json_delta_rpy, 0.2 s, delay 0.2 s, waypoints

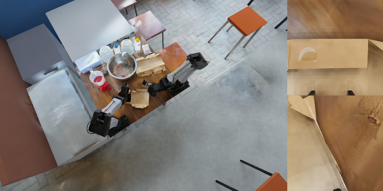R 93 -61 41, 39 35 -85, 53 -84 -11, 0. L 165 119 19, 32 -26 -91, -62 -79 1, 36. Camera -205 188 1128, 25 -17 -95, -55 -84 0

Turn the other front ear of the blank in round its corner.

{"right": {"position": {"x": -34.2, "y": 12.9, "z": 23.3}, "rotation": {"roll": -0.2, "pitch": -0.4, "yaw": -0.1}}, "left": {"position": {"x": -3.6, "y": 5.1, "z": -4.8}, "rotation": {"roll": 1.1, "pitch": 1.1, "yaw": 0.5}}}
